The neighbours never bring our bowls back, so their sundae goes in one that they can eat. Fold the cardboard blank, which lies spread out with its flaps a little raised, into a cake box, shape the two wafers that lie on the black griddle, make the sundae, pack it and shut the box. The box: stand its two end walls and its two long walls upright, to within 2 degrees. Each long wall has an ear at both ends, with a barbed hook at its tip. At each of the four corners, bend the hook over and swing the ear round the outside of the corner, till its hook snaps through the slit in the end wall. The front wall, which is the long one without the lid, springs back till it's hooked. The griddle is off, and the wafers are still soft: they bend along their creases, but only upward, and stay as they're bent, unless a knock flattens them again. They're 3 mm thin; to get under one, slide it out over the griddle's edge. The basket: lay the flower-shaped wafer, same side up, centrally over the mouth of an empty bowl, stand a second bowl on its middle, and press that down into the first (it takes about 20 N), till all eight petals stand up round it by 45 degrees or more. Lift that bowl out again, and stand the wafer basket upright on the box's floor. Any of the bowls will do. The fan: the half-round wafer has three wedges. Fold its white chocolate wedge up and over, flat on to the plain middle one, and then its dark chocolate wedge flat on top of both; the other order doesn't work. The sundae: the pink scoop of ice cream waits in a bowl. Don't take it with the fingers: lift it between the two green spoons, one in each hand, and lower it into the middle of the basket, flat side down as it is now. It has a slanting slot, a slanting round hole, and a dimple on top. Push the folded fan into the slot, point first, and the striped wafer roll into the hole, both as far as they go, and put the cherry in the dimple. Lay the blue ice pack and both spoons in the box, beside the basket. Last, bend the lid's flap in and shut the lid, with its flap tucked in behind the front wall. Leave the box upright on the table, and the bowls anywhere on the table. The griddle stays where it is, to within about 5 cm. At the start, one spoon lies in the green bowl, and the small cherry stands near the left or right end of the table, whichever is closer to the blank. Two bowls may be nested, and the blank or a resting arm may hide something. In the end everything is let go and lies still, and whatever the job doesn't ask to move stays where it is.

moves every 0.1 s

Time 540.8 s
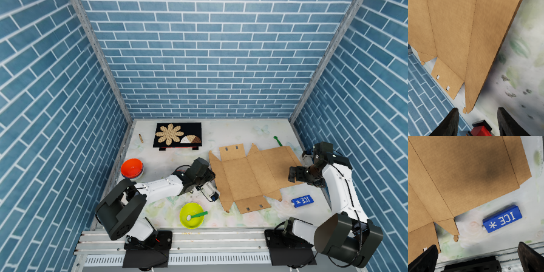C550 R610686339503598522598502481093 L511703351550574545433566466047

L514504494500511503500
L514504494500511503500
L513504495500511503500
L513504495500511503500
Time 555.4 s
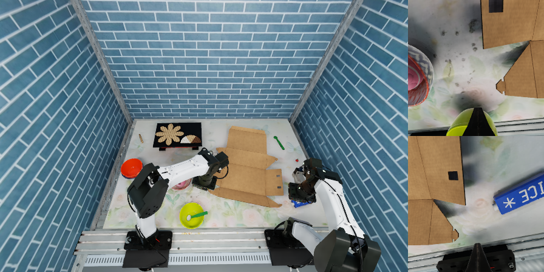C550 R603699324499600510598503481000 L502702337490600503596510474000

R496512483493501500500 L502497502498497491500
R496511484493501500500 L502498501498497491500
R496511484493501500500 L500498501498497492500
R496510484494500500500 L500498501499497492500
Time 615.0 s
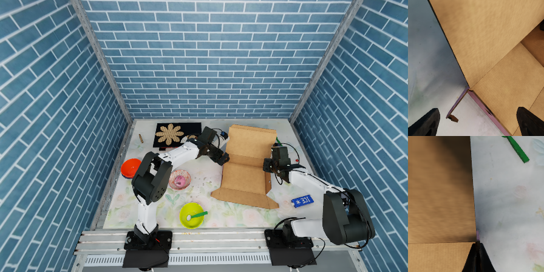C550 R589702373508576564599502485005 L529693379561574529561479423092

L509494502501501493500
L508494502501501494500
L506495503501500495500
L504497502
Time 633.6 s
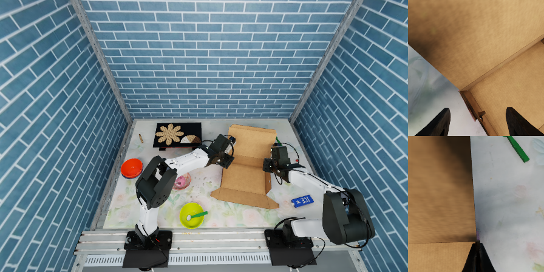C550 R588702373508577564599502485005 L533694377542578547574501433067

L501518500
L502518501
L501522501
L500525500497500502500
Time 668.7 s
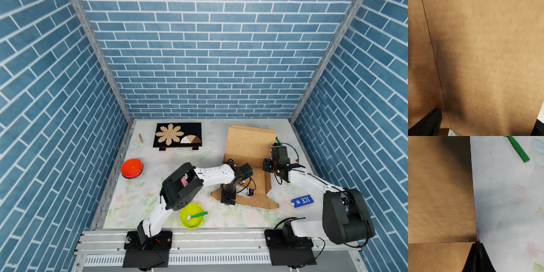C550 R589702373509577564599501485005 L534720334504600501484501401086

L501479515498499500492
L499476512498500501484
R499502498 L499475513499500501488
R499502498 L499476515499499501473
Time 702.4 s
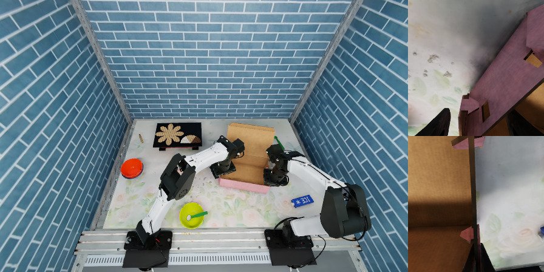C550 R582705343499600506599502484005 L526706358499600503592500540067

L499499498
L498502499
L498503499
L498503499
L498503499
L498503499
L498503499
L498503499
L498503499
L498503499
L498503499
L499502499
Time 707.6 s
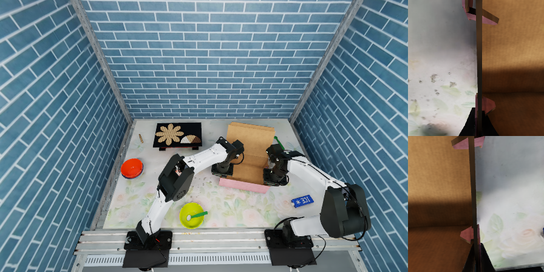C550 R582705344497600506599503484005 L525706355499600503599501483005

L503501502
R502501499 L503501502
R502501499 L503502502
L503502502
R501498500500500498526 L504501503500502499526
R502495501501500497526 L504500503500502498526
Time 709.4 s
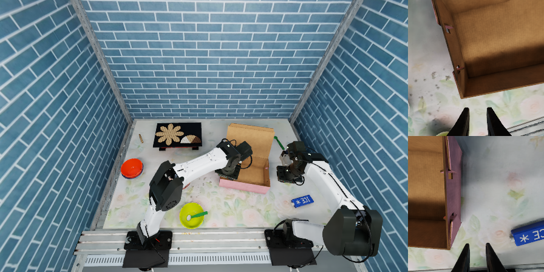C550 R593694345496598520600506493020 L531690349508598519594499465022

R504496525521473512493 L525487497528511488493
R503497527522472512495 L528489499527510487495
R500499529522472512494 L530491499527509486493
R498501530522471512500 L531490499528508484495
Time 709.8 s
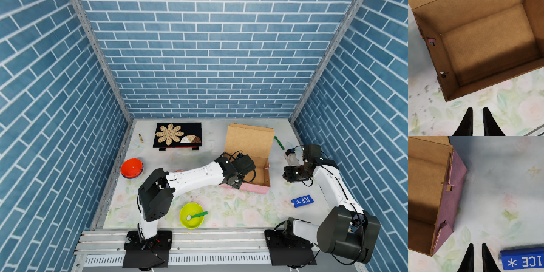C550 R599694349482592534598513515010 L537690343521589540587501451012

R496501531523471513500 L532491499528507483495
R496500532524472513500 L533490498528507481500
R495497535526472512500 L535491497528506479500
R494493538528473512500 L535492496528505478500
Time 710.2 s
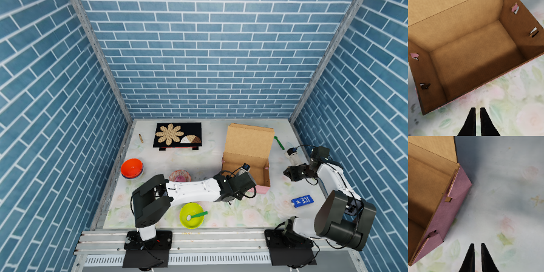C550 R602697356467584542591518537009 L544694338535576555581504442007

R494492539528473512500 L536498495527504478494
R495489540529474512500 L536503494526503477494
R494485533525480509500 L529498499520501480500
R495484532526481509500 L527508498518500480500
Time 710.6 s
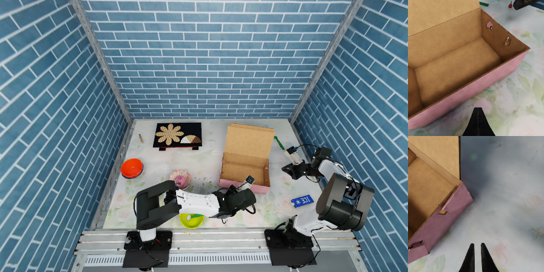C550 R603699363452574547581517556009 L552697334549558565577505437000

R495485531526480510500 L527513495518500479500
R496487527522483510500 L522511495515499482500
R495490526522483511491 L515504496511499486500
R493489526523481511491 L509489501507498488500
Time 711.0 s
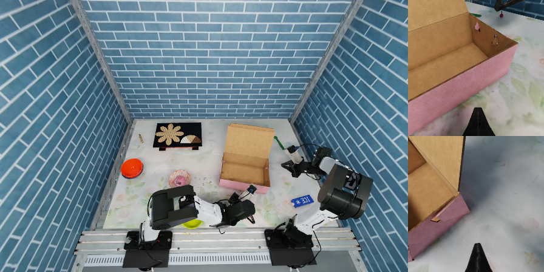C550 R604700368442565549571512569000 L557704331556545570576506435000

R486493532524480512500 L506481506504497488500
R480497536524479513500 L503486506502497490500
R472499535523481513500 L502490505501497492500
R467499536522482513500 L501491505501498493500
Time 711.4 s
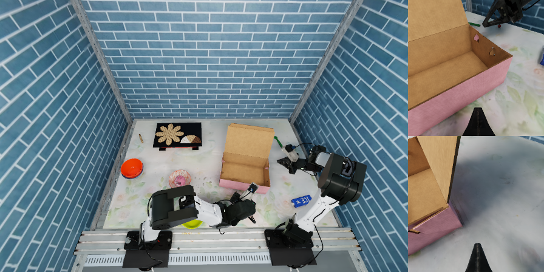C550 R602704376431555547560507580000 L559701332558541571577503436000

R467501527517488511500 L505496511501498494500
R470503518511493509500 L511500516502498493500
R473501514508497508500 L514505519501498494500
R473502512505498509500 L516511518501499494500
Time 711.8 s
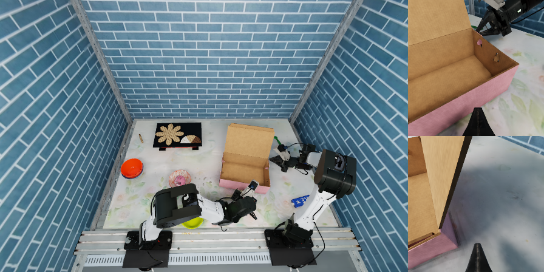C550 R593709381426549546553501585000 L561702336557539572578503438000

R480499510504498509500 L511510511500500496500
R487496508504498508500 L508504506501500495500
R492493505504498508500 L504500501500500495500
R493490504504497509500 L502499499500500495500
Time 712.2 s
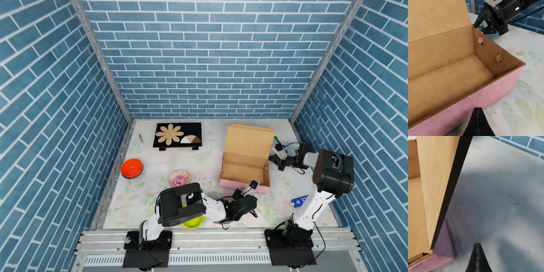C550 R591709384426548547553499585000 L562704338557539573578503438000

R490490498503497508500 L505501503500500495500
R486490494503497507500 L509501507500500495500
R484491491503497507500 L511502510500500495500
R483489490504497507500 L512504511501500495500
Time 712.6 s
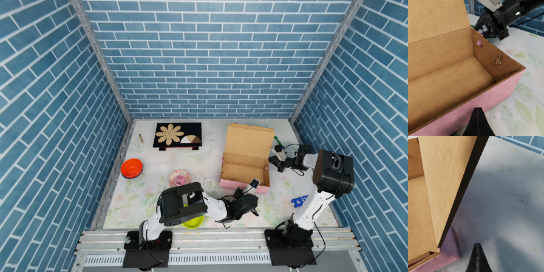C550 R590710382426548547554501584000 L564704339557539573578502438000

R481486491503496509500 L505503509501499496500
R480485490502495511500 L500501506501499496500
R479487488500495512500 L496498505501498495500
R478487486499494513500 L494496505501497494500
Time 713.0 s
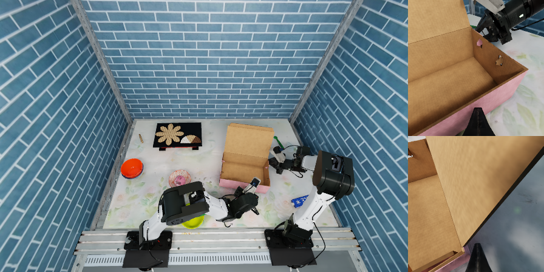C550 R588710379425547546553503585000 L564704341557538573578502438000

R477487485499494513500 L494495505501497494500
R476487484499494514500 L494493506501496493500
R474488482498494514500 L494490507501496492500
R474488481497493515500 L494489508501496492500
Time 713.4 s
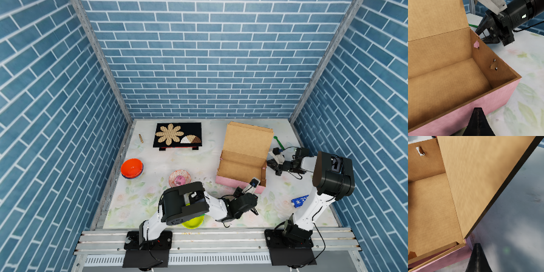C550 R586711377423546544553506585000 L563705340557538573578502438000

R472488480496493515500 L497489507501496492500
R472489479496493516500 L500489506501497491500
R472489479496493516500 L500488506501497491500
R471490477495492516500 L500487507501496491500
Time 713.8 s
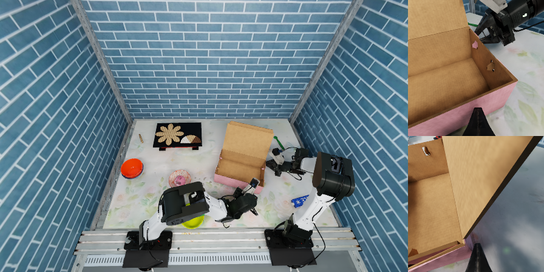C550 R585710376423546544552507585000 L563705340557539573578503438000

R470490476494492517500 L499487508501496491500
R468491474493492518500 L499486508501496490500
R469491474492492518500 L499486509501496490500
R467493473491491519500 L498485510501495490500
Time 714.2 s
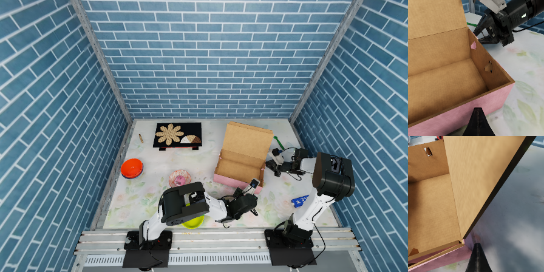C550 R584710376422545544552507585000 L563706340557539572578502437000

R466494472491490519500 L498483511502495489500
R467495472491491519500 L497483511502495489500
R468494472491491519500 L497483511502495489500
R469495473491491519500 L498483512502495489500
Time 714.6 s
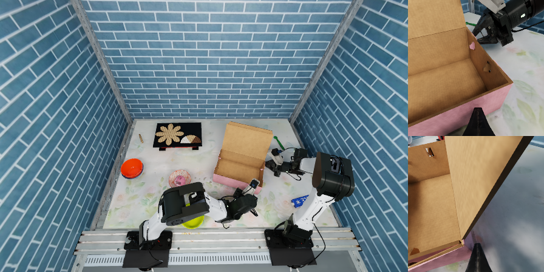C550 R583710375422545543551508585000 L563706339557539572578502437000

R469495473491491519500 L498482512502495489500
R470495473491491519500 L498483512502495489500
R470495473491491519500 L498483512502495489500
R469495473490491519500 L498482512502495489500
R470495473490492519500 L498483512502495489500
R470495473490492519500 L498483512502495489500
R467499466487492520500 L498479512502494488500
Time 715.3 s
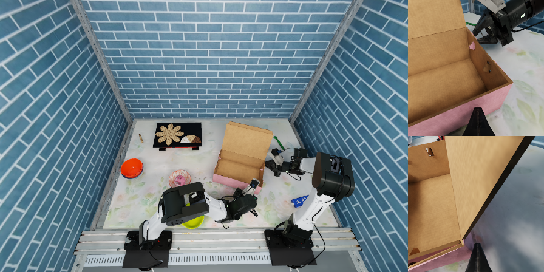C550 R583710375421545543551507586000 L563706339557539572578502437000

R464504460485492521500 L498475512502493486500
R472503467488493517500 L500479509502494488500
R480500477491495513500 L501482507502496491500
R484497482492496511500 L502484506502497492500
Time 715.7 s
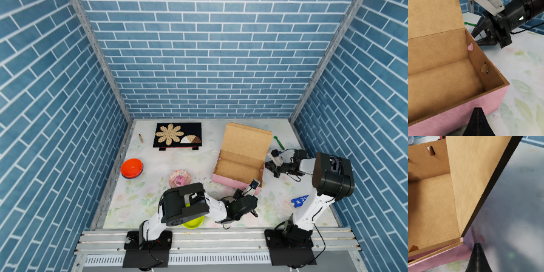C550 R583711374421544543551507586000 L564706339558539572578501437000

R488496487494497509500 L503485504502498493500
R491496489494498507500 L504487502501498494500
R494497492495499505500 L505488500501499495500
R496497495497499504500 L506490500501500496500
R499496498499500502500 L507491499501500496500
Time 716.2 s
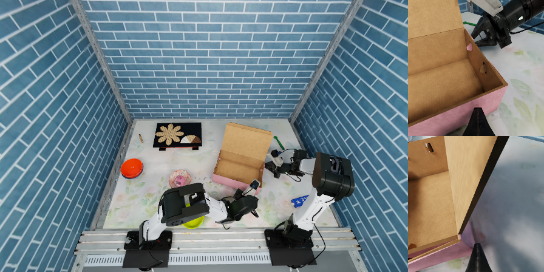C550 R583712374422546542552509585000 L564706338558539572577502437000

R503495501499499504500 L498487495501499496500
R507495504498498506500 L490483490501498496500
R514487502499498507500 L485479487500497496500
R522483499500498507500 L483476484500497495500
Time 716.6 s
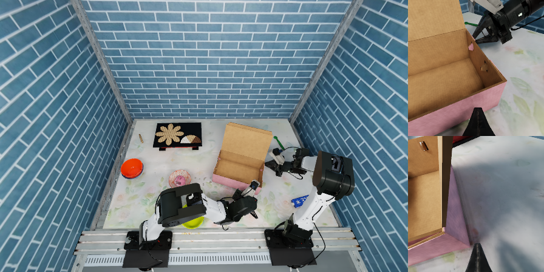C550 R587711376423548542552510585000 L562703336557539572578503437000

R525477489500498508500 L486470485500497495500
R525473484501497509500 L486469488500497496500
R514480479495500509514 L490463492500497495500
R503487476488503509507 L494458495500497495500
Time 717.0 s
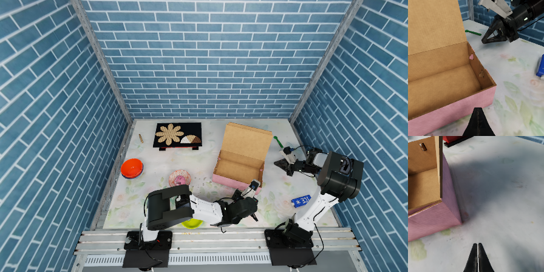C550 R598706373425550543555511583006 L560693333558537573578501437000

R494492478487504508505 L497464497500498495500
R494492481487506505500 L484476502500496501514
R496492482486507504505 L470488506500494506506
R498493482484509504505 L457497509500492511500
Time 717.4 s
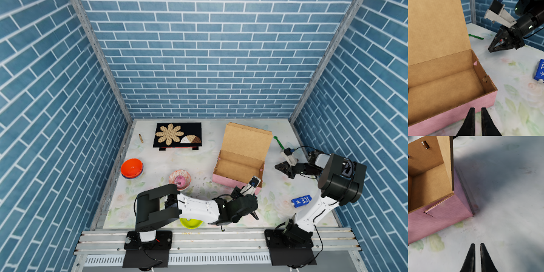C550 R598705368427556539558522578009 L556685332556539574579504438006

R500495483484510504507 L450504510499491513500
R501496483484511504505 L446509513499490516505
R501496484485512503500 L445511514499490517505
R499495488489509504500 L458509510499492512505
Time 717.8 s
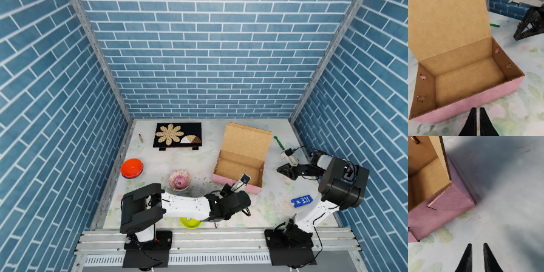C550 R600706363432564537566531568014 L542686336544547577581515444005

R499495489490510504505 L458509509499492512505
R500496489489510504505 L455509510498492513500
R500496487488512503500 L448509511498491515500
R499495490491509504500 L457506509498492511500
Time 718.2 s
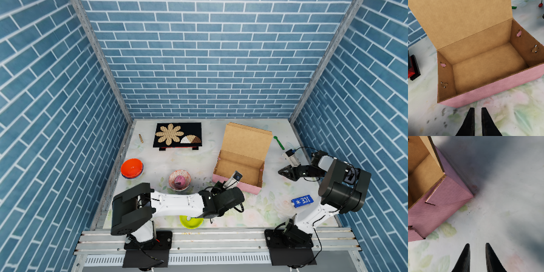C550 R601706361437569536572535560019 L532688338534553577582524447009

R499495489491510503505 L457506507497493511500
R500496488490511503505 L455508507495494512500
R501497487489513503500 L449509508494494514500
R501496487489514502506 L447509507493494514506
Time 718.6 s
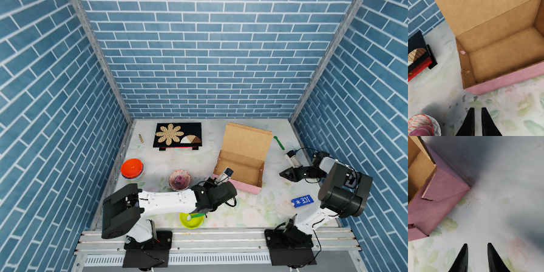C550 R603706358443575534579539547025 L518688342521560577582532452011

R501497487488515502506 L448510505492495514506
R501497486488515502500 L447512505491495514500
R501498486489515502505 L447512504490495514500
R501498486489515502505 L448511504489495513500
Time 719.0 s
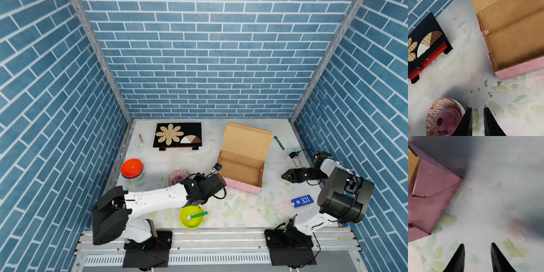C550 R605706354451581532586540532032 L503688346508568573580539455015

R501498486489515502500 L449510503488496512500
R502498487490516501505 L450508504488496510507
R502499487490517501505 L452504505488497509507
R501499487491517501500 L456502505489497508500
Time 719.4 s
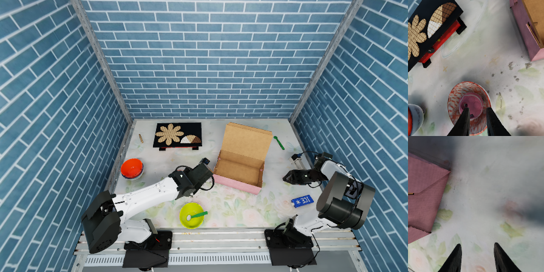C550 R606706351458586530591539517038 L489689348497575566579542456021

R501499488492516501505 L458501505489498507500
R501499488492516501505 L460500506489498505500
R501499488492516501500 L459499507489498504500
R499499491494512502500 L473499504493500503500
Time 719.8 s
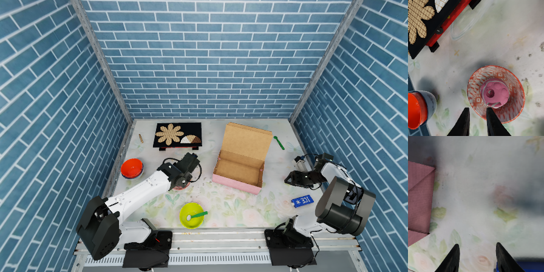C550 R609706347467590528594535498043 L471690352486583555579543456021

R499499491495512501505 L475502503492501502507
R499500491495513501505 L472504504490501502507
R499500490495515500500 L463505507488498502500
R498499493497512501500 L472503506491499502500
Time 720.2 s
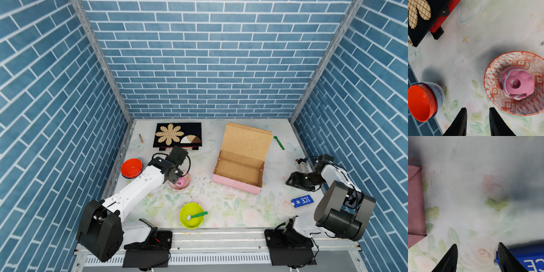C550 R610706344474593526594531485047 L460690353481587546579541455028

R498499493497512501506 L474505505490500501500
R498500493496512500506 L471507505489500500500
R499500491495514500500 L463506507488499500500
R497500493497511501500 L473505505491500499500
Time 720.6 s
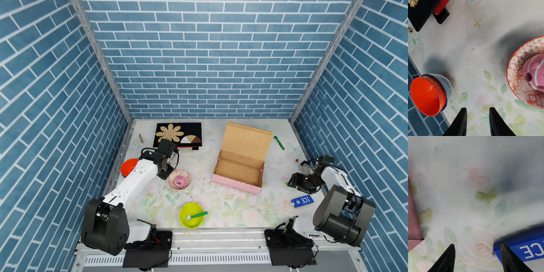C550 R612706342481595524592526472053 L448691355478591536580538454028

R497500493497511500505 L475505505491501499500
R498501492498513500505 L472505505490500498500
R499500492498515499500 L463505508488498498500
R498500495499511500500 L473505506491499498500
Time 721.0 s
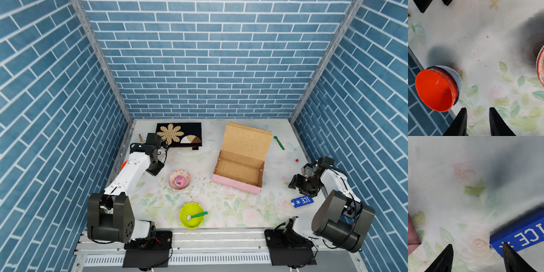C550 R613707339487597522589521461057 L439691357477593527582533453028

R499500494498513499505 L475506504491500496500
R500501491497515498505 L473507503490500495500
R499502491497515499500 L474506504491499495500
R501501490498517497500 L470509501489499494500
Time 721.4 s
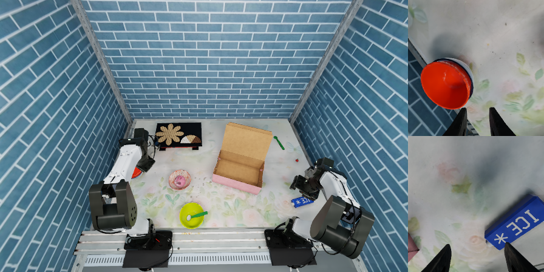C550 R615706336495598520583515447062 L427691359479596517584527453028

R502501490498519497500 L472511496488500492500
R501501492499516497500 L478510495489500492500
R503501491500518496500 L490509495493501494500
R504502489499520495500 L503507496496502496500
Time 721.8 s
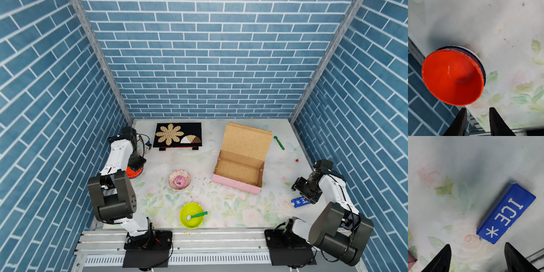C550 R618707332505598517574508433062 L418693358483598509586519453028

R505502486499523494500 L506505498498502496500
R507501486500524493500 L505505499498501497500
R504502491501518496500 L505505500499500497500
R504502492501517496500 L505505501
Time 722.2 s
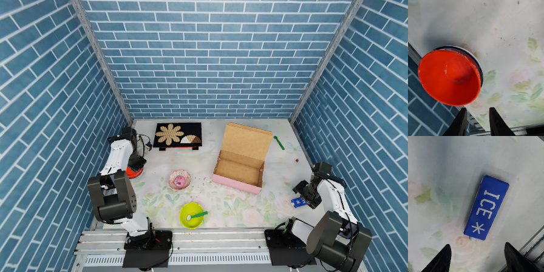C550 R620707328516598513559502419062 L419693357484598508586518451028

R504502493502516496500 L504504501
R504502493502516495500 L504504501
R502501496502512497500 L504504501
R503500498503511497500 L504504501
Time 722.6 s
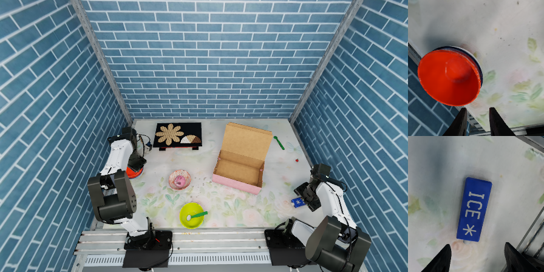C550 R622707325523597511547499412062 L419693357485598508586517451028

R504500498503511497500 L504504501
R504500497503512496500 L503504501
R505499497503512495500 L502504501
R503500499503509497500 L502503500
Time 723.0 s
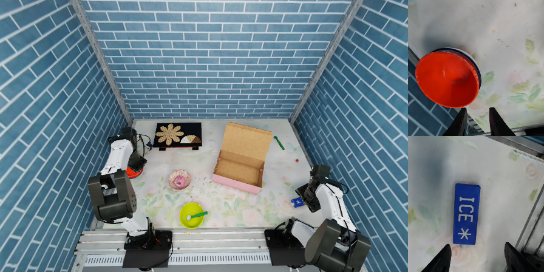C550 R624706324529595509537498407062 L420693357486599508586516451028

R501501500502505498500 L501503500
R500501502502503500500 L501502500
R499502503 L501502500
R498502503 L501502500
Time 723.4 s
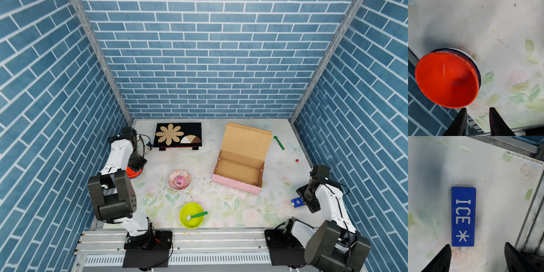C550 R625706323531595509534498406062 L420693357486599508586516451028

R498502503 L500502500
R498502503 L500502500
R498502503 L500502500
R498502503 L501502500
R498502503 L500502500
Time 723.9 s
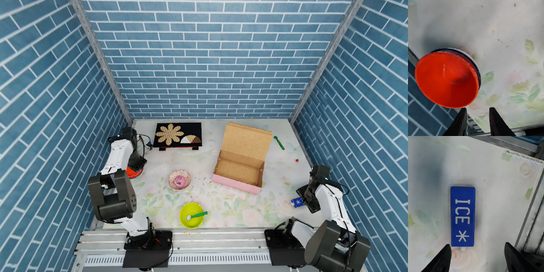C550 R625706323531595508533498406062 L420693357486599508586516451028

R498501504 L500502500
R499500504 L500502500
R499500503
R499500502
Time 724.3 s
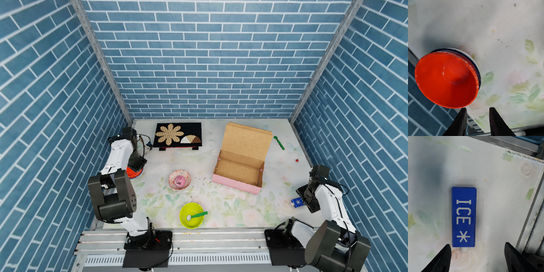C550 R625706323531595509533498406062 L420694357486599508586516451028

R499500502
R498500502
R498500502
R499500502
R499500502
R499500502
R499500502
R499500502
R498500502
R498500502
hold
R506510510502502499500 L498512499499500500500
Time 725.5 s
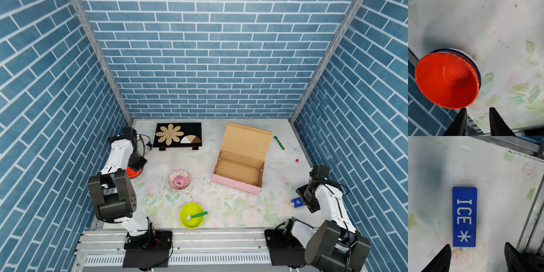C550 R625706324531595510533499406062 L420694358486599508586516452028

R513520519503504498500 L496523498498500500500
R517526523503506498500 L495529498
R515525519504505497500 L494527501
R513522514505504496500 L492522505
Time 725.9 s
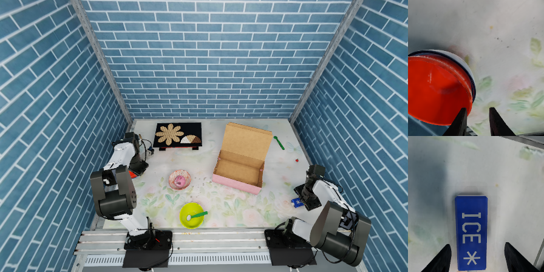C550 R627715328530595508530499405062 L420703356487599504587513452028

R510521509505502496500 L492519506
R508523506503502497500 L493520506
R506515505502501497500 L495513504
R506506505502501497500 L496507503
